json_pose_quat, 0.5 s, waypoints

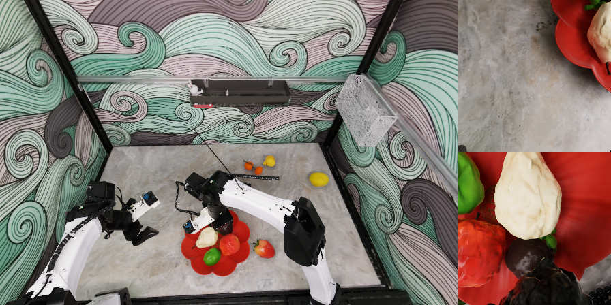R 256 16 129, 12 -3 -99, 88 46 9, 53. L 247 247 152, 35 -50 -79, -83 -55 -1, 93. Camera -124 9 886, 68 -4 -73, -4 -100 2
{"right": {"position": [0.256, 0.016, 0.129], "rotation": [0.058, 0.520, 0.852, 0.017], "gripper": 0.053}, "left": {"position": [0.247, 0.247, 0.152], "rotation": [0.148, 0.833, -0.448, 0.288], "gripper": 0.093}}

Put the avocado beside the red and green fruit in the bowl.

{"right": {"position": [0.193, 0.083, 0.105], "rotation": [0.013, 0.527, 0.850, 0.005], "gripper": 0.012}, "left": {"rotation": [0.151, 0.834, -0.445, 0.288], "gripper": 0.094}}
